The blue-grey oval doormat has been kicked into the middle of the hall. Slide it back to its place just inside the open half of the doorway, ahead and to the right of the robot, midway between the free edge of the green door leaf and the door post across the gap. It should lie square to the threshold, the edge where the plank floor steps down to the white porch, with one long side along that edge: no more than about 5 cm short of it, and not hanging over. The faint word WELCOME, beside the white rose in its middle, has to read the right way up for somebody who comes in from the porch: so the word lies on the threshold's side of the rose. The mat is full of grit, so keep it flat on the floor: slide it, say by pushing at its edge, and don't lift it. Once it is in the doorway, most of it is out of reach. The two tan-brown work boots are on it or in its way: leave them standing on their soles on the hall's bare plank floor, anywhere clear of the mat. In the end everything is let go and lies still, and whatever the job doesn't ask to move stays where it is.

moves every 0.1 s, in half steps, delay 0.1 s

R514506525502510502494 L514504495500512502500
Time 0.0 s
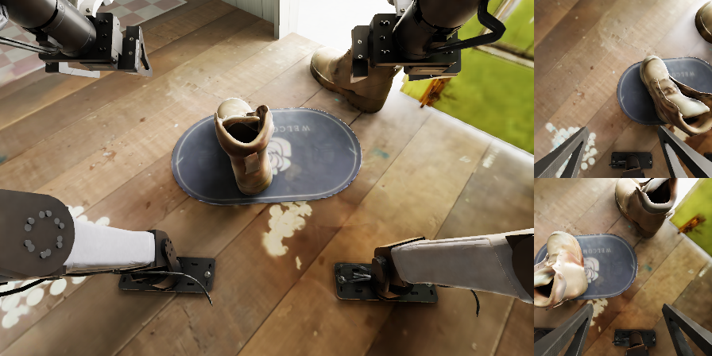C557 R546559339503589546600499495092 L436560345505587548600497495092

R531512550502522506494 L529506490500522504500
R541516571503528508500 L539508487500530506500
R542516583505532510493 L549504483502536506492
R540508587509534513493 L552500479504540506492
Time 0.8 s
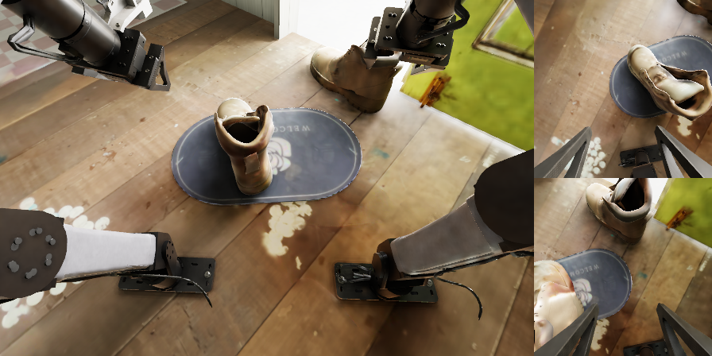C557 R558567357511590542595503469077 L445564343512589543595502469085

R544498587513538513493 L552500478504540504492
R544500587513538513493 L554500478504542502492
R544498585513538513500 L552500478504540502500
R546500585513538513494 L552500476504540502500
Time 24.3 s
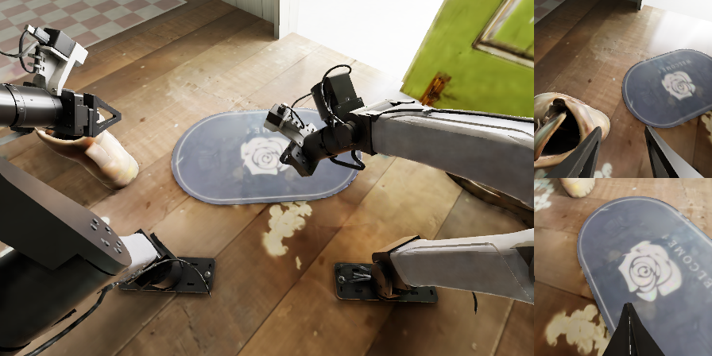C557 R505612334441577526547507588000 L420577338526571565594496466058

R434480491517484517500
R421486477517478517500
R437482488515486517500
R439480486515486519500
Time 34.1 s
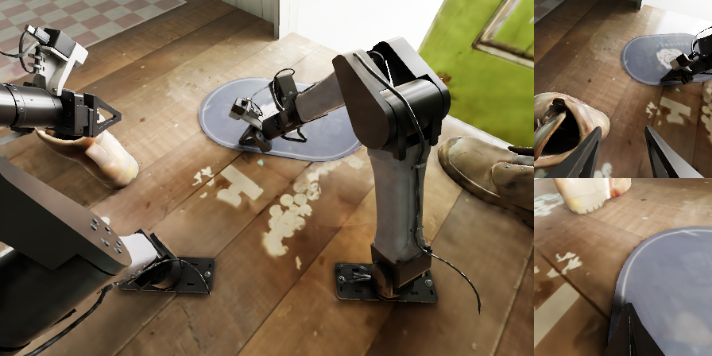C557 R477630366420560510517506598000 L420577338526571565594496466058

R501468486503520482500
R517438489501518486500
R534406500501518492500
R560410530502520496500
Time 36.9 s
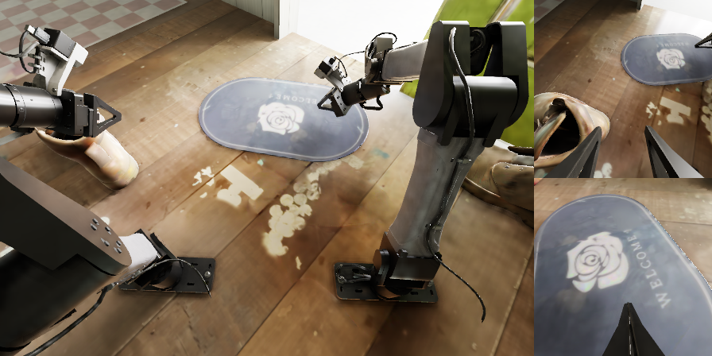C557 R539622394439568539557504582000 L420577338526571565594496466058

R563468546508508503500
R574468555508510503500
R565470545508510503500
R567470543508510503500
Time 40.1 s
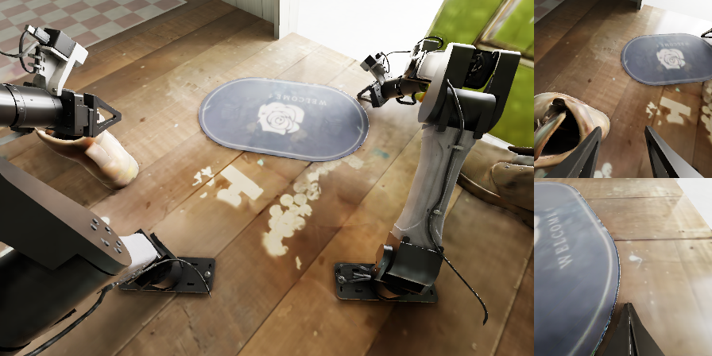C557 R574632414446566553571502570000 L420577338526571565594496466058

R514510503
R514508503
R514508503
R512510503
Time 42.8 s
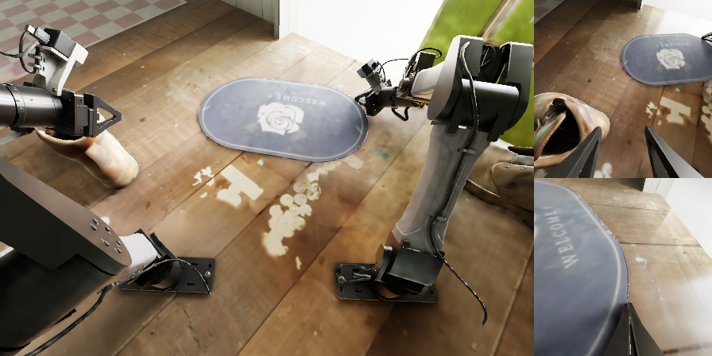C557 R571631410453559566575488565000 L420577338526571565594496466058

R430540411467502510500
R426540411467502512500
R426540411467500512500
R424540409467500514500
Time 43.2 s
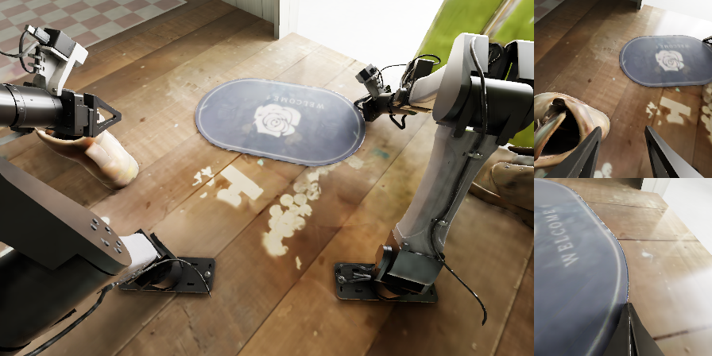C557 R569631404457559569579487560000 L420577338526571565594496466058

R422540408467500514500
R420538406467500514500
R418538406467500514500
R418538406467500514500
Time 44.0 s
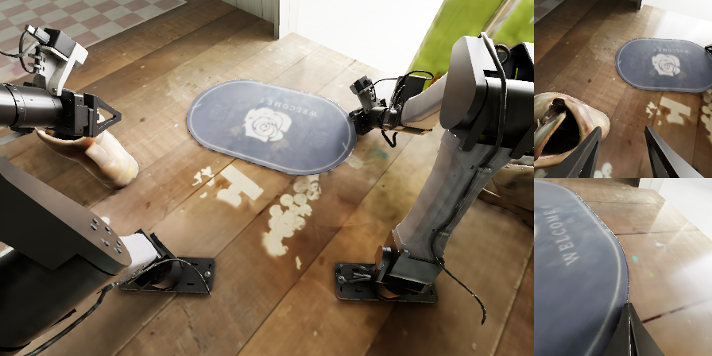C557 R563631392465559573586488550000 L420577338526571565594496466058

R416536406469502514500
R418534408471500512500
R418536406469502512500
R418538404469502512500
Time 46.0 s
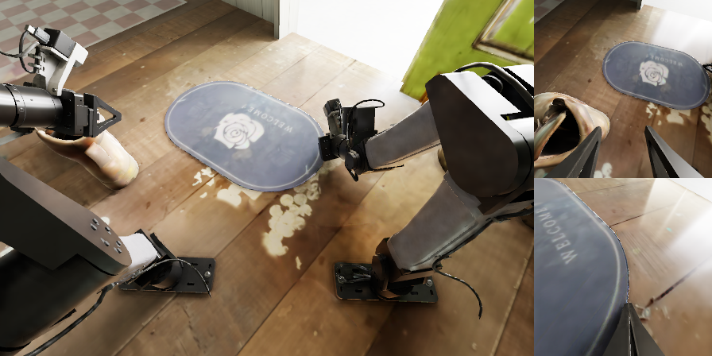C557 R541631367487566574597494522000 L420577338526571565594496466058

R453540427466484506500
R457540429468482506500
R459540431468482506500
R459540431468482506500
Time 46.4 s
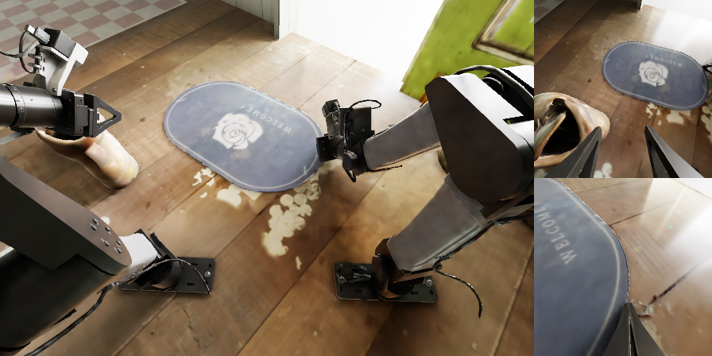C557 R540631366488566574598494520000 L420577338526571565594496466058

R459540431470482506500
R459540431470480504500
R459540431470480504500
R459540433470480504500
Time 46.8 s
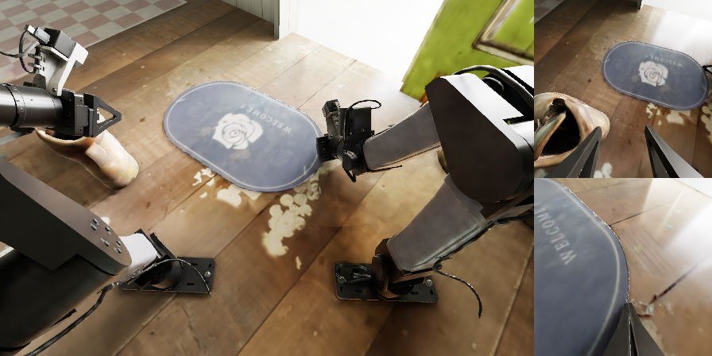C557 R540632366489566574598495520000 L420577338526571565594496466058

R477534454470480504500
R498530478470480504500
R496530478470480504500
R501506484472482504500
R509482487476484500500
R503446482478486498500
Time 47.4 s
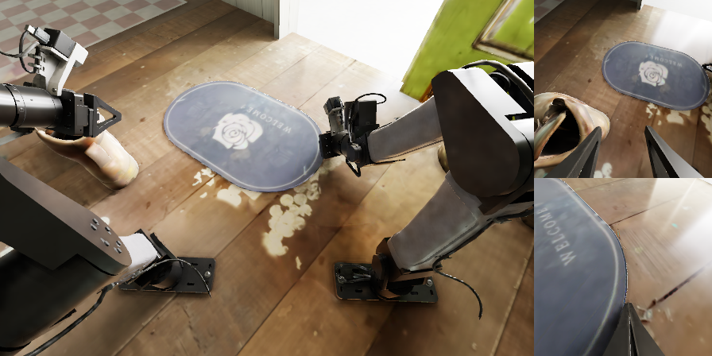C557 R541632368483570569597500524000 L420577338526571565594496466058

R493412479484488497500
R453412477492484497500
R422412491506480500500
R400426493510476501500
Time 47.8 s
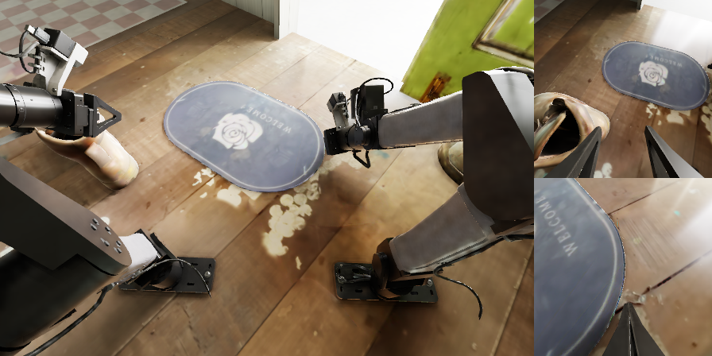C557 R541628363482579559596502527000 L420577338526571565594496466058

R396436495512480503500
R399430505518484505500
R399424513522488507500
R397424517521488509500
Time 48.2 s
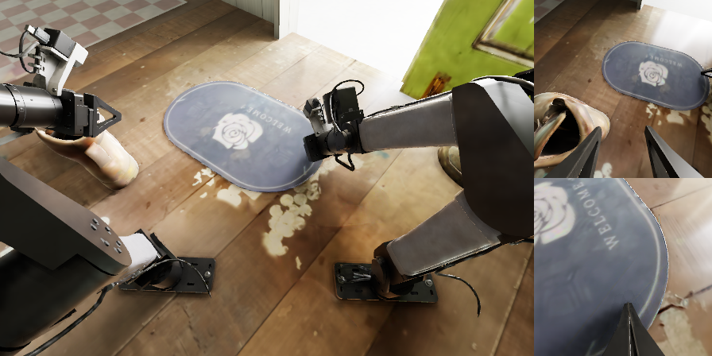C557 R527629358477581554593501538000 L420577338526571565594496466058

R392424519521488509500
R392428519521488509500
R391436515519488509500
R391438513517490511500
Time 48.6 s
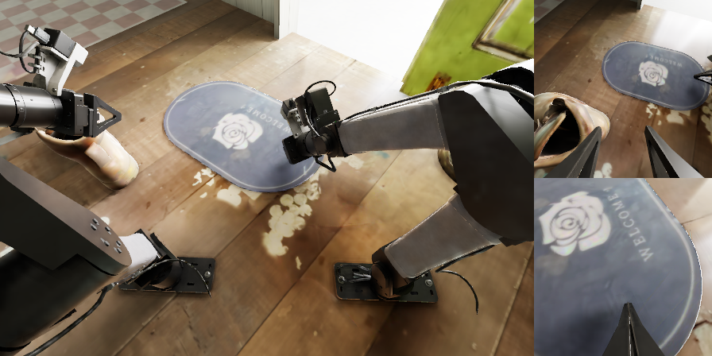C557 R513627356473580554589501545000 L420577338526571565594496466058

R389436514519490511500
R387432516519490513500
R385432514519488513500
R385432514519488515500
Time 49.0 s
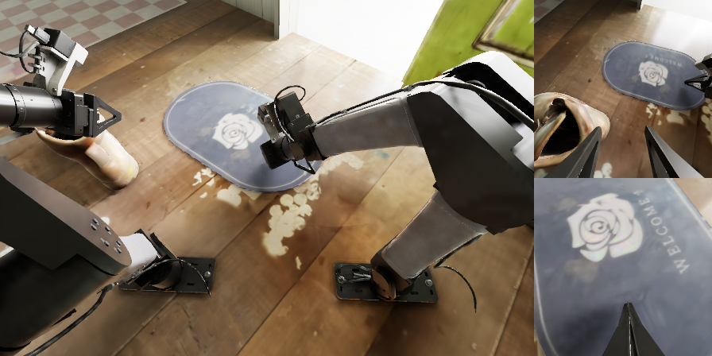C557 R499627354470580552586500551000 L420577338526571565594496466058

R383432512519488515500
R381432510519488515500
R379430508519488515500
R377430506517488517500
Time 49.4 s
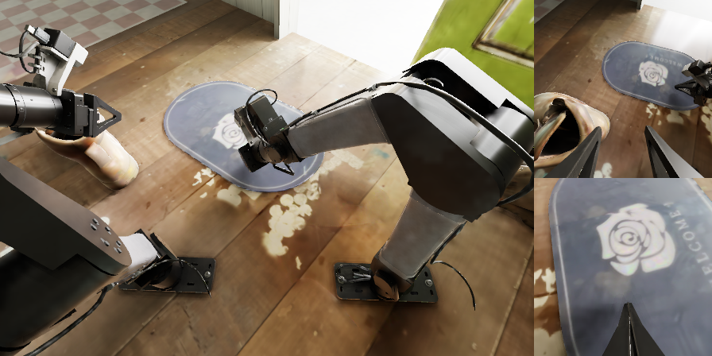C557 R485627352466579551583499556000 L420577338526571565594496466058

R377430504517488517500
R380432502515486515500
R380434500515486515500
R380436496513486515500
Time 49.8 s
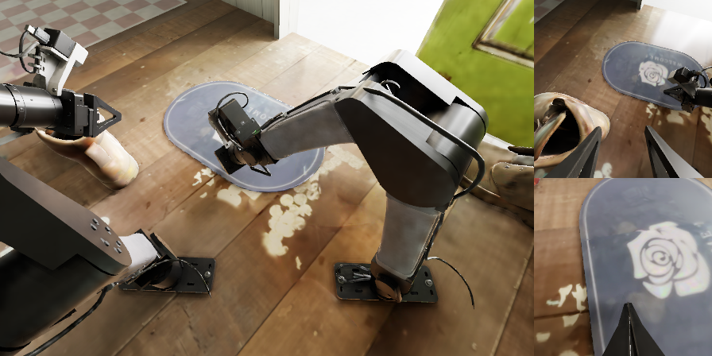C557 R470626351461577551579499562000 L420577338526571565594496466058

R384440492511486513500
R385442488509486513500
R385440486509486511500
R385442484509486511500
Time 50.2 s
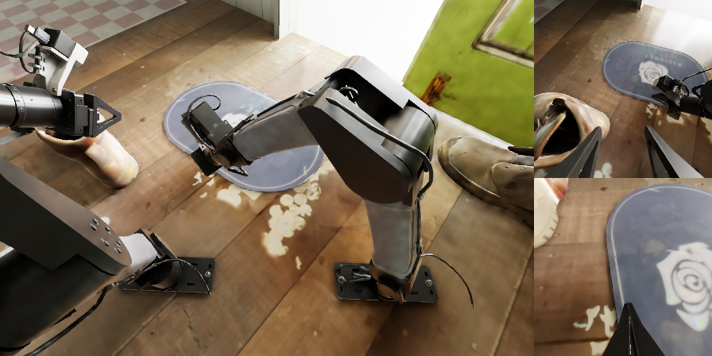C557 R455626350456575550574500567000 L420577338526571565594496466058

R399458487509486511500
R415474488507488511500
R440474494507492509500
R454474501507494511500
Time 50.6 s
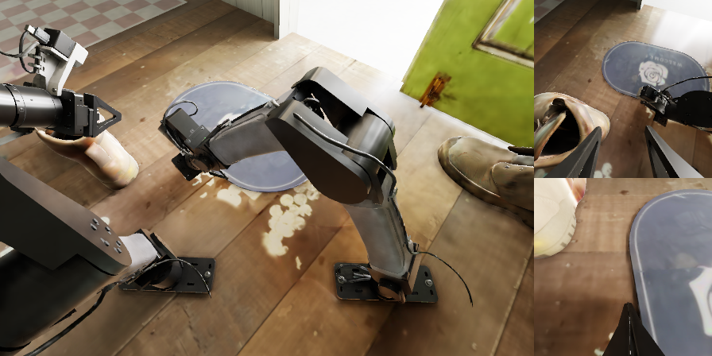C557 R444629348454575547571499571000 L420577338526571565594496466058

R460466505509494515500
R460460505511494517500
R463470508509494515500
R470478504507494513500
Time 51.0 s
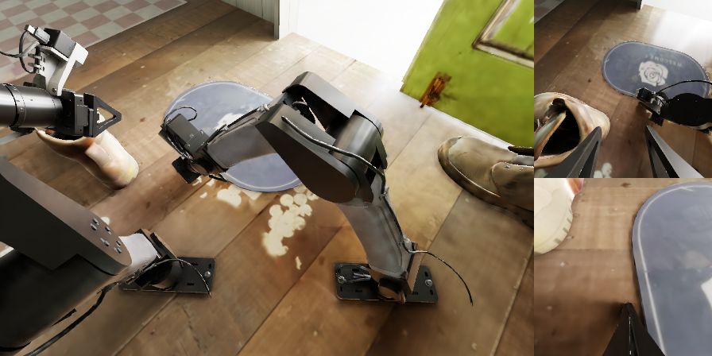C557 R443631349453574548571499571000 L420577338526571565594496466058

R472480502507494511500
R476486498505494508500
R480492497504494506500
R484494495504494504500
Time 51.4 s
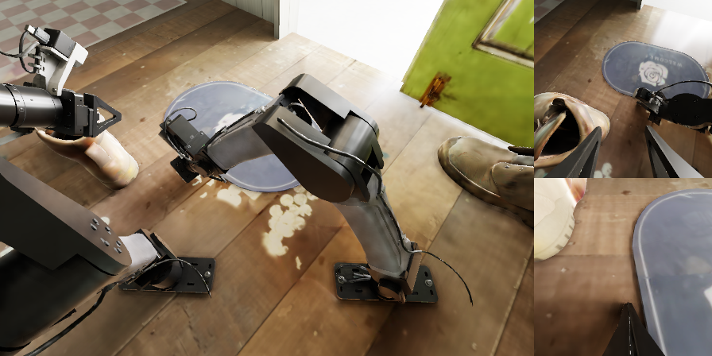C557 R441631350451572549571500571000 L420577338526571565594496466058

R486498495502494504500
R488502493502494502500
R491506491502494502500
R493510489500494500500
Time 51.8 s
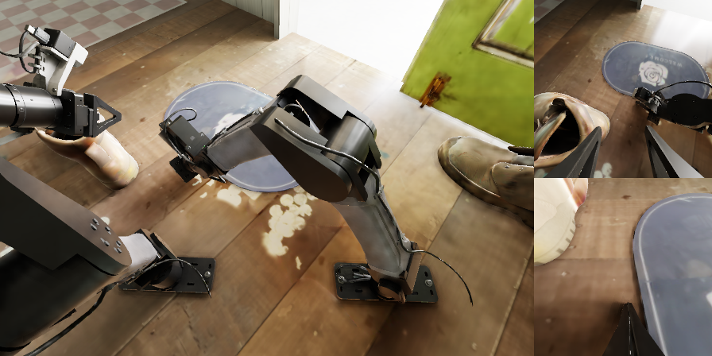C557 R440631351449570550571501571000 L420577338526571565594496466058

R495510490500494498500
R495510488498494498500
R497510488498492496500
R499510486498492496500
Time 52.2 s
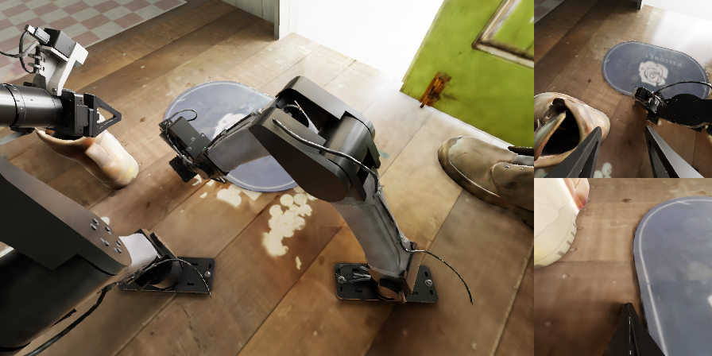C557 R439631351448569551571501571000 L420577338526571565594496466058

R499510486498492496500
R499510486498492496500
R499510486496494496500
R499510486496492494500
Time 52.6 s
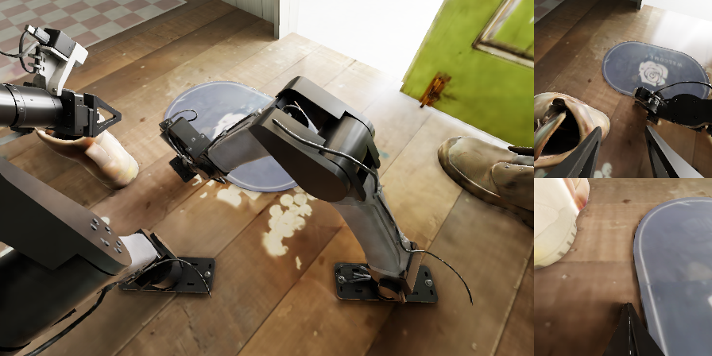C557 R439631351448568551571501571000 L420577338526571565594496466058

R506512494496494494500
R516516503496496494500
R523518512
R531520520496500496500
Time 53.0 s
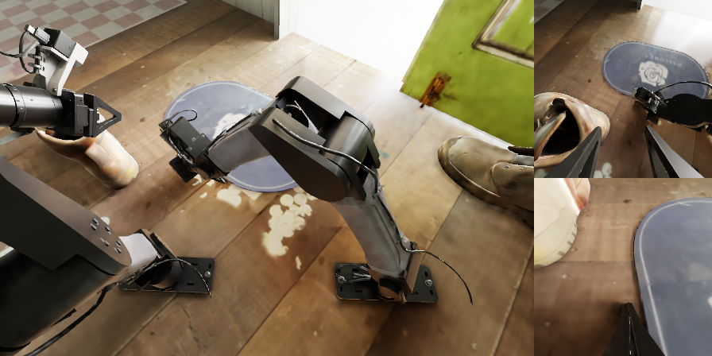C557 R439631351447568551570501571000 L420577338526571565594496466058

R536524525496502494500
R542526525496504494500
R544528525497504492500
R547530523497504490500
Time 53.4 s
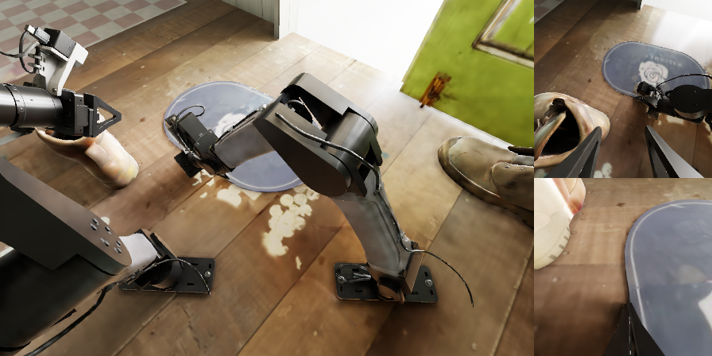C557 R441631355446567551570503571000 L420577338526571565594496466058

R554534528497506488500
R562536534497510486500
R569538541497512484500
R577538549497514482500
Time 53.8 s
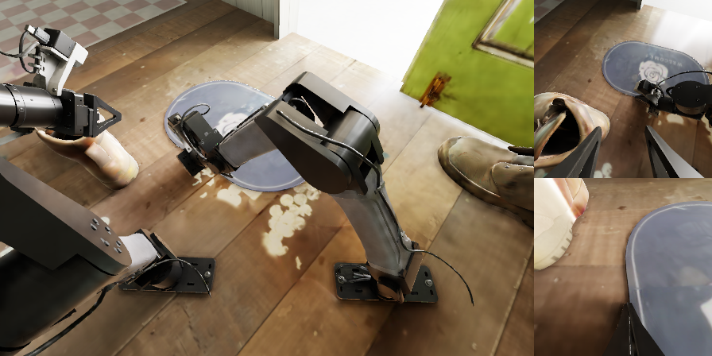C557 R441631356442565549568506573000 L420577338526571565594496466058

R582538554497514482500
R588538558497516480500
R592538558497516480500
R594538559500518478500
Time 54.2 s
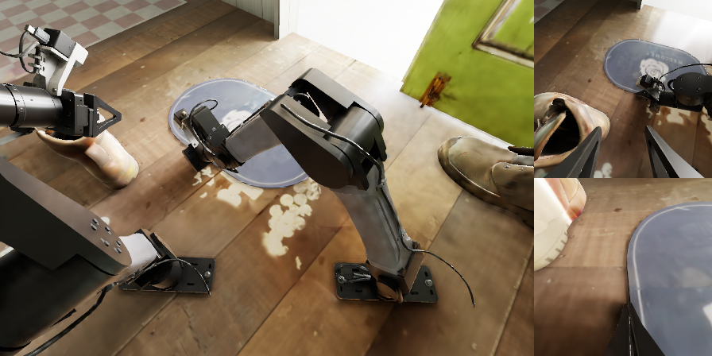C557 R444631360440564548567507573000 L420577338526571565594496466058

R594538557500518478500
R596538557498518476500
R600538559498520476500
R604538561498520476500
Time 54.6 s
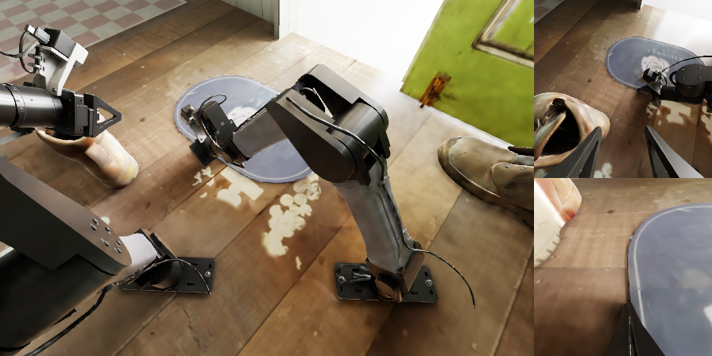C557 R448631364439563548567508574000 L420577338526571565594496466058

R602538557498520476500
R600538555498520474500
R601538553496520474500
R601538553496520476500
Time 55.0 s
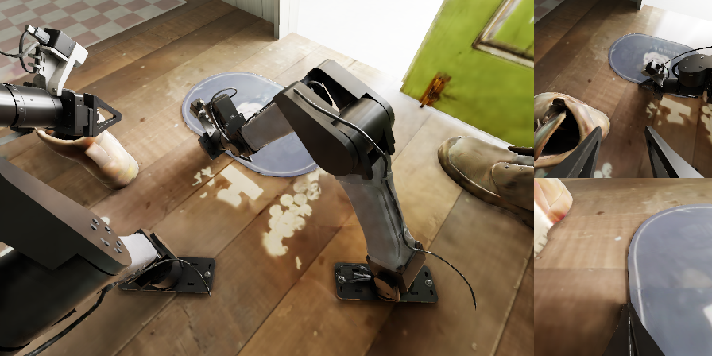C557 R452631369440563549568507573000 L420577338526571565594496466058

R601536553496520476500
R603536553496520476500
R601536553496520476500
R601534553496520476500
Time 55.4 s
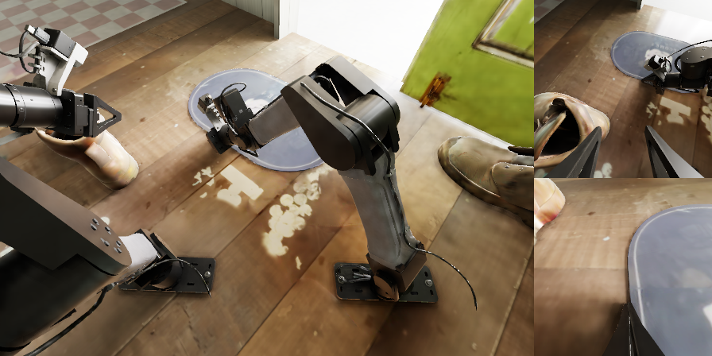C557 R457631373440563550568507573000 L420577338526571565594496466058

R601534553496520476500
R599534553496520476500
R599532553496520478500
R598532555496520478500
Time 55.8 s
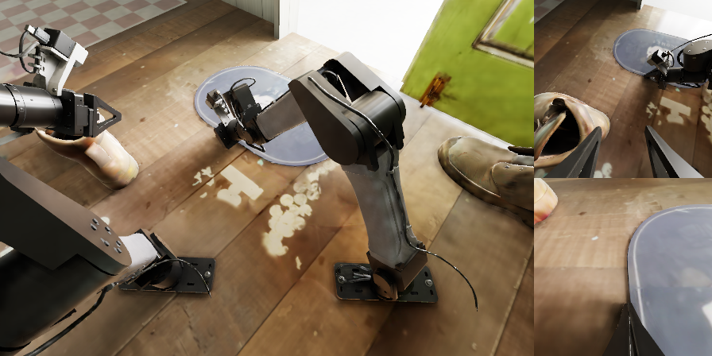C557 R462631378440563550568507573000 L420577338526571565594496466058

R598532555496520478500
R598530555496520478500
R593530552496520478500
R587530550496518478500
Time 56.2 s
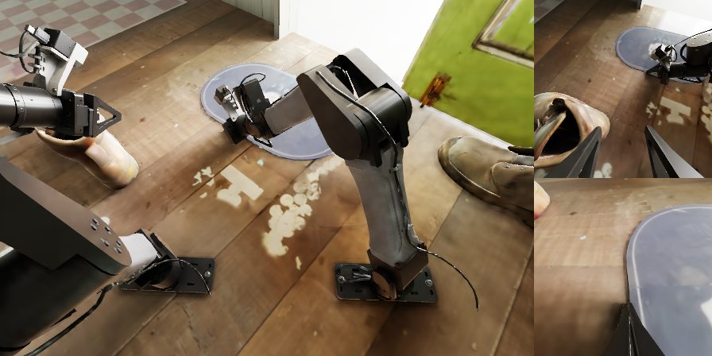C557 R467631382441563551569506572000 L420577338526571565594496466058

R581530546495518480500
R573530539493518479500
R572530537493518479500
R572530537493518479500
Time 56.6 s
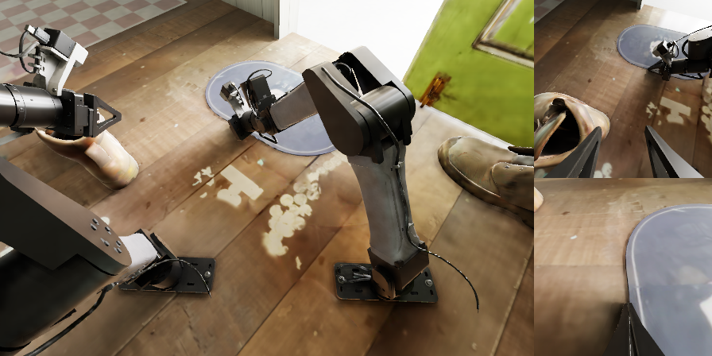C557 R470631385442563551569506572000 L420577338526571565594496466058

R573528539495518480500
R575528539495518480500
R572528537495518480500
R568530533495518482500
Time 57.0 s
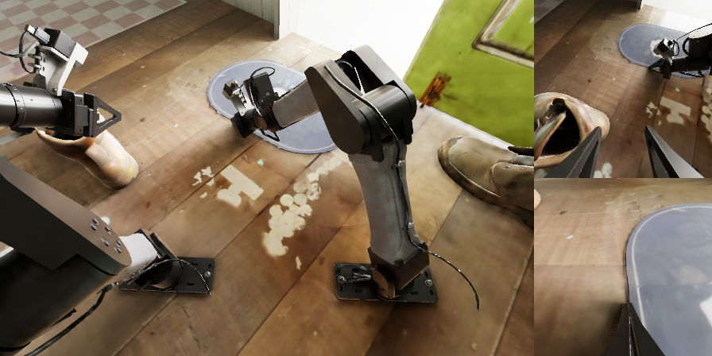C557 R472631387442563551569506572000 L420577338526571565594496466058

R564528528495518482500
R562530528495518482500
R560528528495518482500
R560528526495518482500
R560530526495518482500
R560528526495518482500
R560528526495518482500
R568528537495518482500
R575528545495516482500
R582528554495516482500
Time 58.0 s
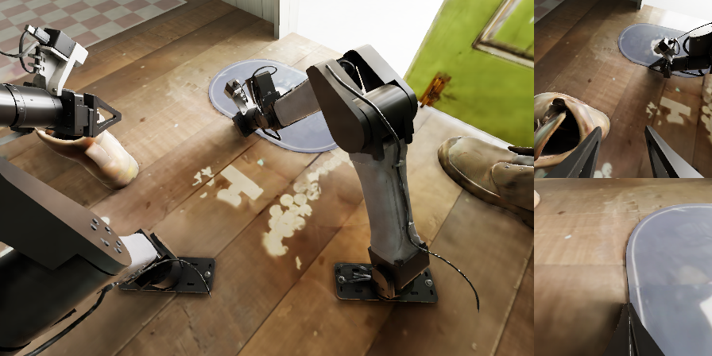C557 R473631388441563551569506572000 L420577338526571565594496466058

R586526558495516480500
R588526556495514480500
R586526554495514480500
R586526554497514482500
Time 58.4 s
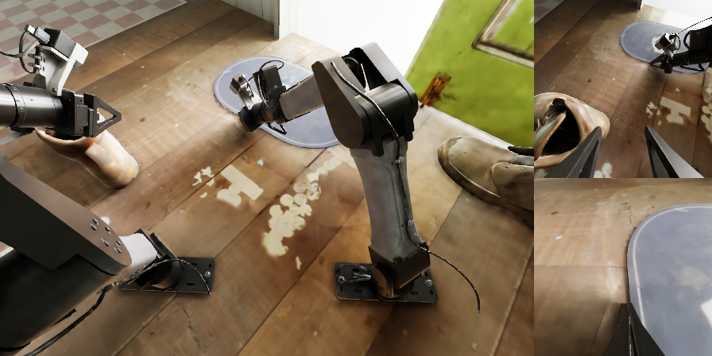C557 R477631393441563550568506573000 L420577338526571565594496466058

R584526554497514482500
R584524554497514482500
R586524554495514482500
R586524554495516482500
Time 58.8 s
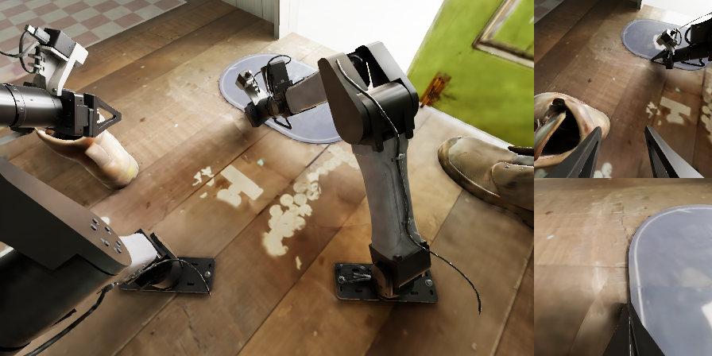C557 R481631397440563549567506574000 L420577338526571565594496466058

R589526552495516482500
R589528550495518482500
R587526550497518482500
R589526552497520482500
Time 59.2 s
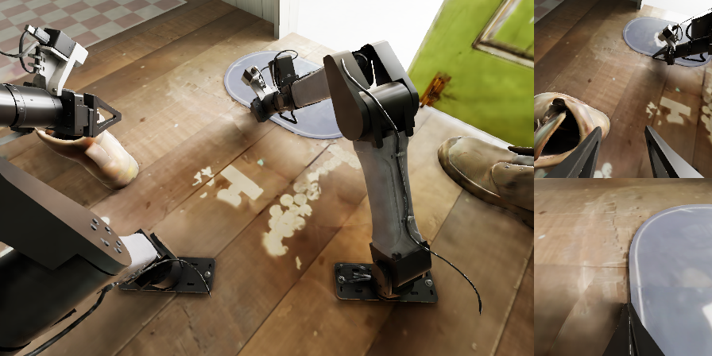C557 R485631401440563549566506574000 L420577338526571565594496466058

R592526554497522482500
R593526552495522482500
R589526550495522482500
R587526546495522480500
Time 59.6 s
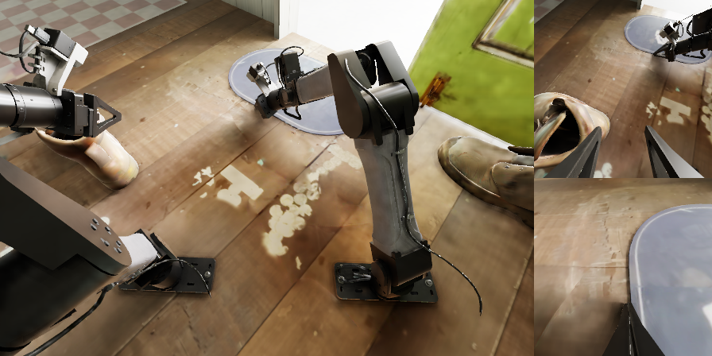C557 R488631405440563549567506574000 L420577338526571565594496466058

R580528538497520480500
R578526537497520480500
R579526540497520482500
R581526542497522482500
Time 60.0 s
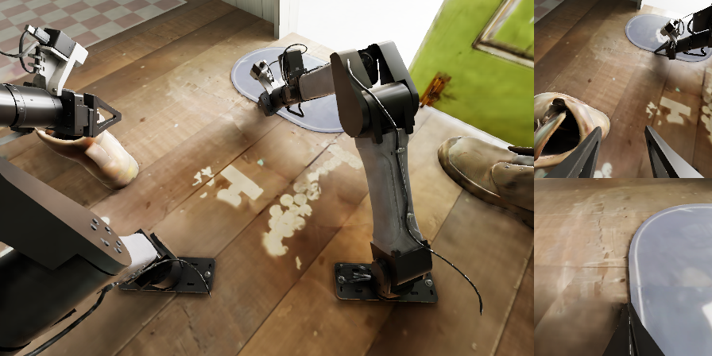C557 R490631407440564549567506574000 L420577338526571565594496466058

R581526542497522482500
R578526537497522482500
R578528535497522480500
R574526533497522480500
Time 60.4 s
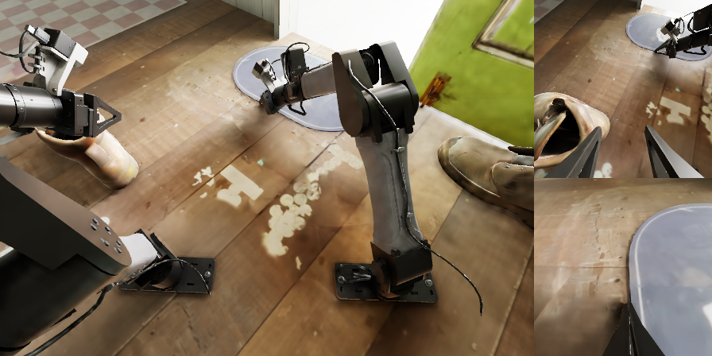C557 R492631409440563549567507574000 L420577338526571565594496466058

R574526533497522480500
R572526531497522480500
R572528531497522482500
R572526531497522482500
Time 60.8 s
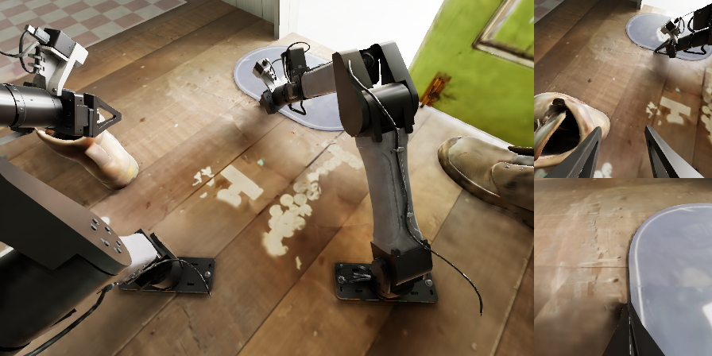C557 R492631409440564549567507574000 L420577338526571565594496466058

R572526531497522482500
R570526529497522482500
R578526537499520482500
R585526546499518484500
R592526554501516484500
R594526559501516486500
R594526555501516486500
R591528552501516484500
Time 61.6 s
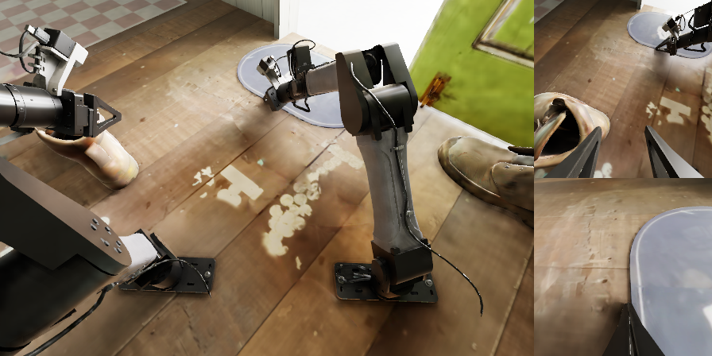C557 R495631413439562549566506574000 L420577338526571565594496466058

R581528542499516484500
R581528542499518484500
R581528540497520484500
R583528542497520482500
